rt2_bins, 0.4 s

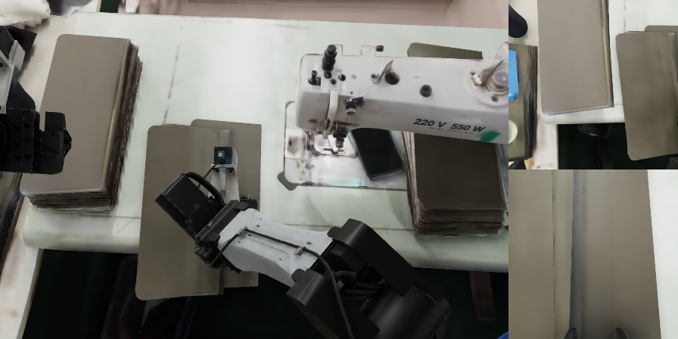R 315 41 19, 58 -5 -81, 3 -100 8, 25. L 274 274 311, 46 0 -89, -1 -100 -1, 91. Camera 15 -14 822, 42 2 -91, 6 -100 0

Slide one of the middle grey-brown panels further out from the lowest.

0 128 134 128 118 129 128 231 128 128 128 128 128 128 7
